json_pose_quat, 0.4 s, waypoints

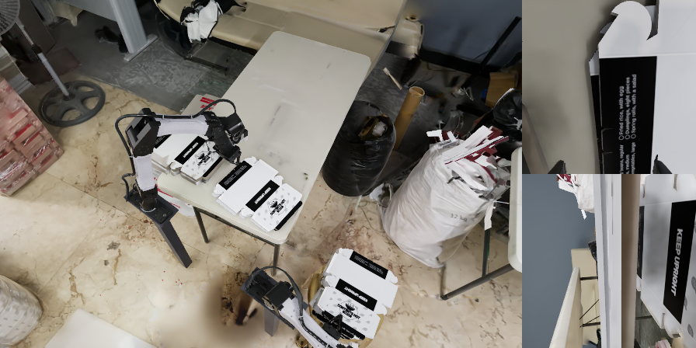R 119 -528 -150, 99 -3 -16, -16 -1 -99, 10. L 336 143 76, 17 -17 -97, -10 -98 15, 51. Camera -232 -437 1178, 44 33 -83, 60 -80 -1
{"right": {"position": [0.119, -0.528, -0.150], "rotation": [0.447, -0.534, 0.543, -0.470], "gripper": 0.010}, "left": {"position": [0.336, 0.143, 0.076], "rotation": [0.079, 0.992, -0.045, 0.088], "gripper": 0.051}}

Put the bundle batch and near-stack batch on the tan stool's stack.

{"right": {"position": [0.120, -0.522, -0.150], "rotation": [0.452, -0.523, 0.549, -0.470], "gripper": 0.000}, "left": {"gripper": 0.050}}
